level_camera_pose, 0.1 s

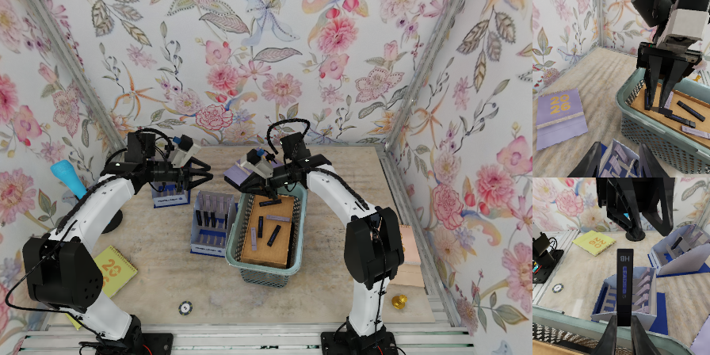R -69 645 486, -93 37 -6, -4 7 100, 12. L -172 611 516, 90 35 27, 32 -11 -94, 34. Camera 884, -1 78 63, 100 1 0
R483661372407537494496507600012 L457653379590535527532489406034

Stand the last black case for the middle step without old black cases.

R483658371405530491491501600007 L466648370598520509509498400034
